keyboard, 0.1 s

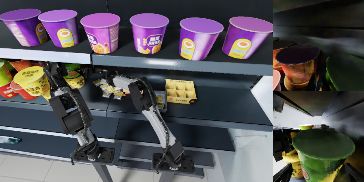R -331 483 701, -98 -16 11, 11 1 99, 92. L -451 450 672, -42 -10 90, 91 -1 42, 13. Camera 657, 0 70 71, 100 0 0

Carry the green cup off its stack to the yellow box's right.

R> d9 f1 s9 e1 L> d8 f2 s8 e2 z6
